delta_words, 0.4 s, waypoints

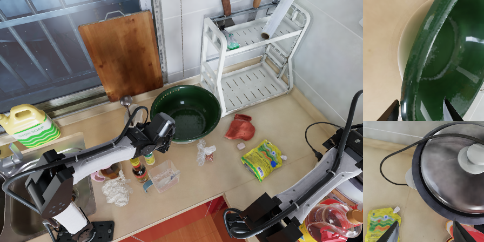R 492 603 285, 54 77 34, 55 -2 -83, 61. L -58 754 432, 29 76 58, 35 -64 68, 49. Camera 875, -1 83 55, 100 1 0

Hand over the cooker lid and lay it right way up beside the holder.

R right 56 up 11 near 9 cw 15 tipright 1 open 1 L left 6 down 9 tipnear 1 ccw 2 open 1
